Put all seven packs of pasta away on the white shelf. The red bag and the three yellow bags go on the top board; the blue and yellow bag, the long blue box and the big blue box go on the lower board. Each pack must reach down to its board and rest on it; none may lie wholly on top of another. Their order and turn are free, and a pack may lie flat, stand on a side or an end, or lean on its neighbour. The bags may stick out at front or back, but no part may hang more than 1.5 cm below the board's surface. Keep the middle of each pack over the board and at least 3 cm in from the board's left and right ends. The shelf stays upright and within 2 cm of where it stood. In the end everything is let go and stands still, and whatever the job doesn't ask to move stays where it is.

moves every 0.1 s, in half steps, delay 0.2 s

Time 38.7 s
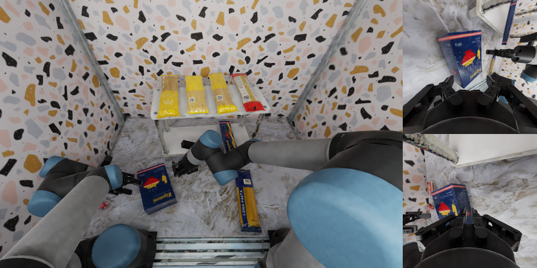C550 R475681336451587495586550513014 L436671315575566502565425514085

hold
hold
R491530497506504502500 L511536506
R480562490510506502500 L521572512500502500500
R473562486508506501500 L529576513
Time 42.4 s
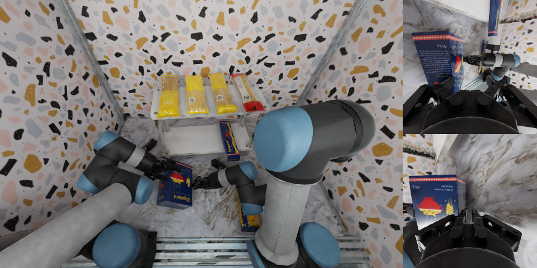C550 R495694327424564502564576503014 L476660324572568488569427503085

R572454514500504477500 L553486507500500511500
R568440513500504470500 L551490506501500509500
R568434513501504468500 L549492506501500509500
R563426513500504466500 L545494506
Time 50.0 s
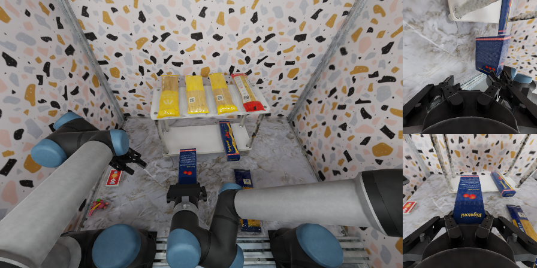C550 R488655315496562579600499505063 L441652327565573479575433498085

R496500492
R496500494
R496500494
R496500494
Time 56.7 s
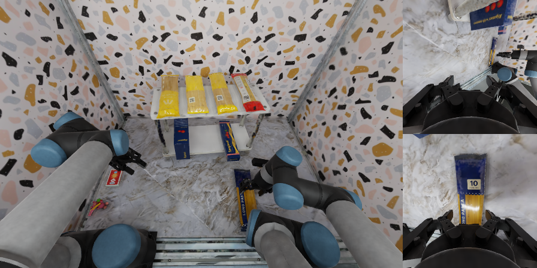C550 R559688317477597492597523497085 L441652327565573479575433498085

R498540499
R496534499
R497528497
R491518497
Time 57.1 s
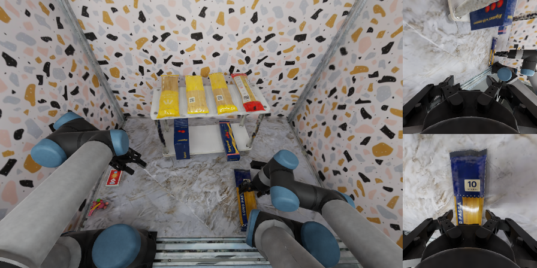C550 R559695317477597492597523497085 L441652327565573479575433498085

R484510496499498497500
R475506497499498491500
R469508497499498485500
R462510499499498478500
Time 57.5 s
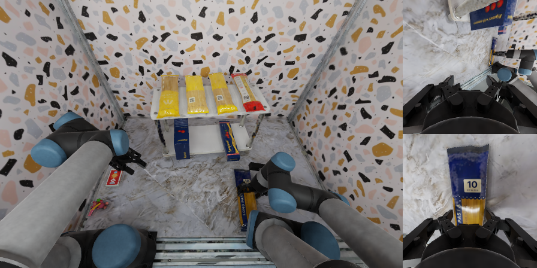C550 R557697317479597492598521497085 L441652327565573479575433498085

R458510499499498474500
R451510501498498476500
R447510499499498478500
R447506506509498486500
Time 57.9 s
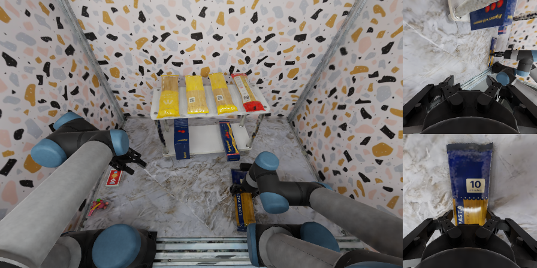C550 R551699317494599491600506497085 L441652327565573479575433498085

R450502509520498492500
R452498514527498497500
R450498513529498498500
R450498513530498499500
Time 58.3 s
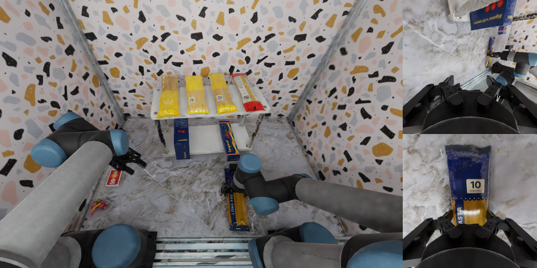C550 R543700319500600498600500497085 L441652327565573479575433498085

R453498512530498500500
R453498512530498500500
R453498512530498499500
R451498512533498497500
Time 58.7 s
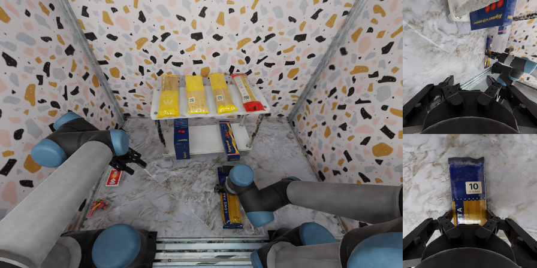C550 R535699322500598517600500496085 L441652327565573479575433498085

R453498510532498499500
R453498512534496500500
R453498512534496500500
R460500509530498499500
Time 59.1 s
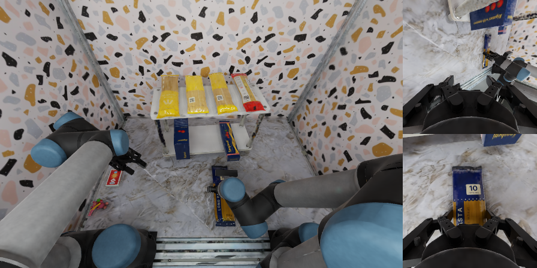C550 R528699325501593537600500496085 L441652327565573479575433498085

R468500505526498499500
R483500500515498499500
R488500498506498500500
R493500495500498500460
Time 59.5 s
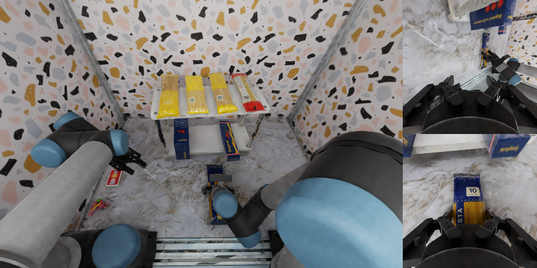C550 R522699328502584554600500497085 L441652327565573479575433498085

R493500495500498500460
R493496495500498500460
R493494495500498500460
R493494495500498500460
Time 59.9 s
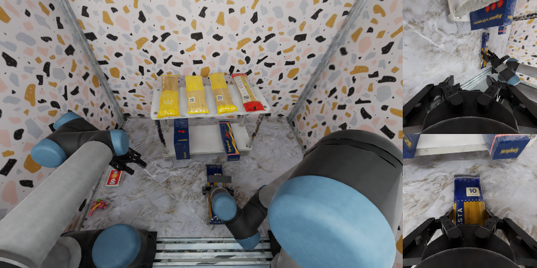C550 R522698328502584554600499497078 L441652327565573479575433498085

R493496495499498502460
R493498495499498502460
R493498495
R496498499
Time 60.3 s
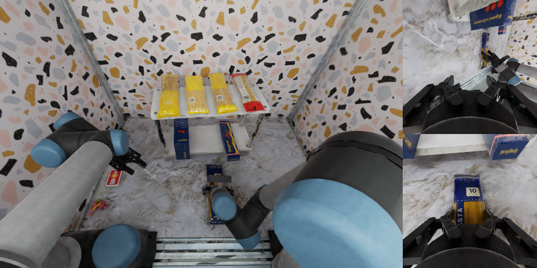C550 R522698327502584554600500497077 L441652327565573479575433498085

R496498499
R496498499
R496498499
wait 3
R498474499
R498450499
R491420501502498501490
R483410500
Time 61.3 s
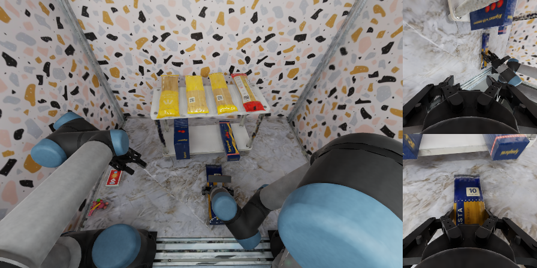C550 R521694327501584554600500498077 L441652327565573479575433498085

R474410501502494501490
R472418500
R483454500
R492480499
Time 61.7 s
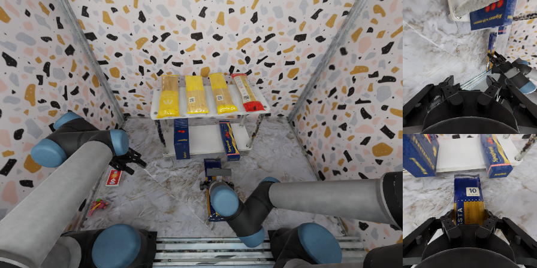C550 R518679327500584555600500500077 L441652327565573479575433498085

hold
hold
R497500525
R495500547498498499490
R492500589
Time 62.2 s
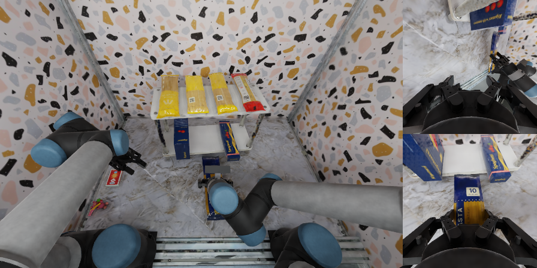C550 R516676328499584555600500501077 L441652327565573479575433498085

R492502612
R493502634500500500490
R493502638
R494502636
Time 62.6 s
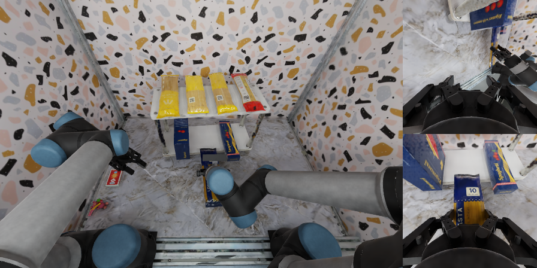C550 R514676342499584554600500502077 L441652327565573479575433498085

R495504635500500500490
R496506631
R496508631
R498512619
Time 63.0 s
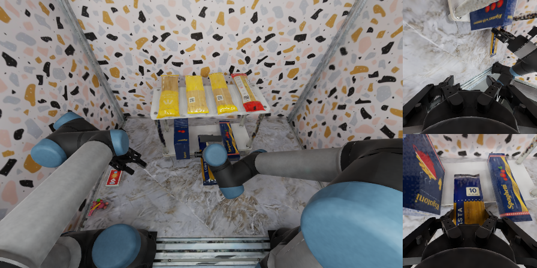C550 R512676365498584554600500504077 L441652327565573479575433498085

R501514607
R504522570
R506526541
R510524514
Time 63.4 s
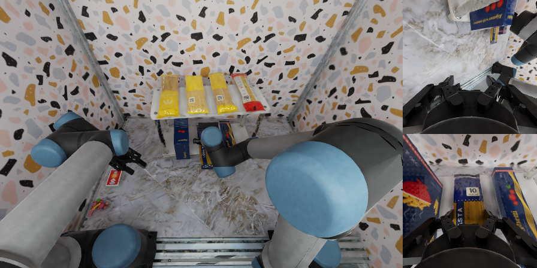C550 R509678385498584554600500504077 L441652327565573479575433498085

R511514511
R510506508500502500514
R510504508500502500508
R512504509500502500508
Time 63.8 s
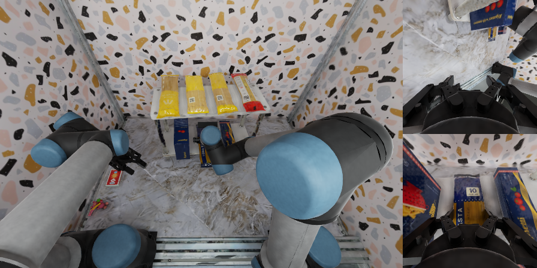C550 R509681387498584554600500504077 L441652327565573479575433498085

R512502507500502500505
R511502506
R507504503
R506502502
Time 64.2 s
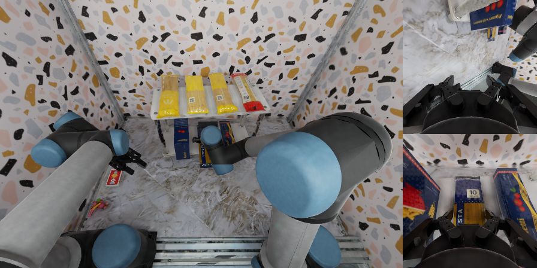C550 R510681388498584555600500504085 L441652327565573479575433498085

R504502501
hold
hold
hold
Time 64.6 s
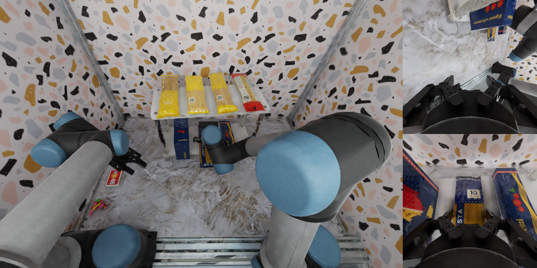C550 R510681388498584554600500503085 L441652327565573479575433498085

R502478494
R502456490
R506450449
R507462413
R509474373
R505480361
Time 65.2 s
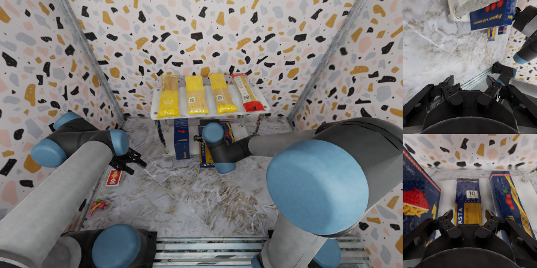C550 R512675383499584554600500503085 L441652327565573479575433498085

R506478353
R503470354
R504456356
R505452361
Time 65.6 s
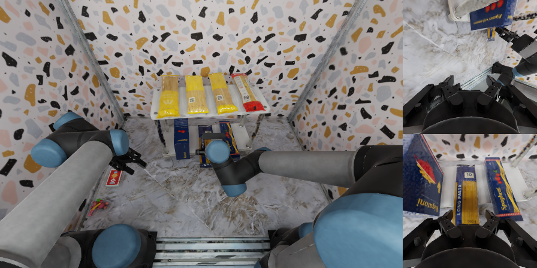C550 R515671360499584554600500502085 L441652327565573479575433498085

R504456386
R500466408
R497482450
R495492473
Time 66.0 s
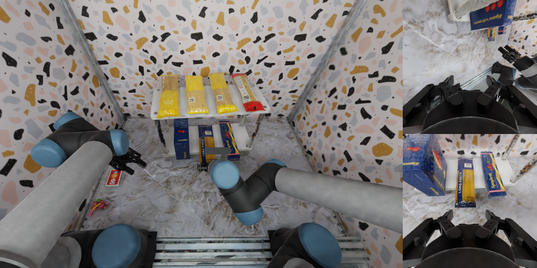C550 R517663337499584554600500502085 L441652327565573479575433498085

R494498493
R494500493
R494500493
R495498496
R497498497
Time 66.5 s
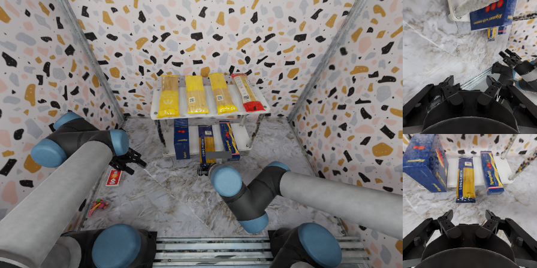C550 R516662334498584554600500503085 L441652327565573479575433498085

hold
hold
hold
hold
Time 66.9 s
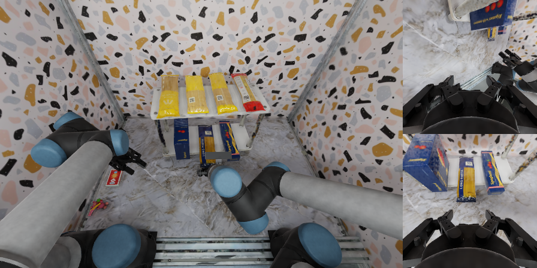C550 R516662333498584554600500503085 L441652327565573479575433498085

hold
hold
hold
hold
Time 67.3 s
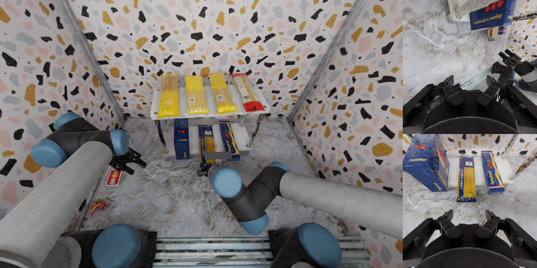C550 R516662333498584554600500503085 L441652327565573479575433498085

hold
hold
hold
hold
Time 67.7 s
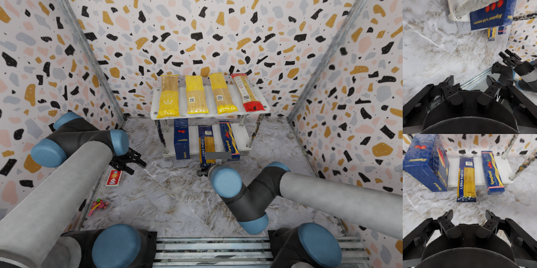C550 R516662333498584554600500503085 L441652327565573479575433498085

hold
hold
hold
hold
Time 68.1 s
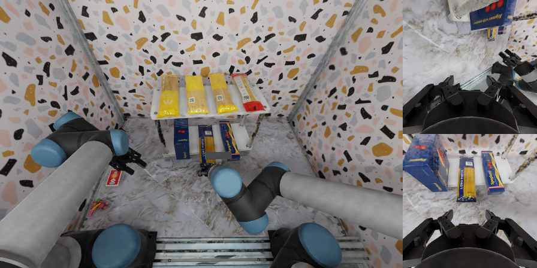C550 R516662333498584554600500503085 L441652327565573479575433498085

done
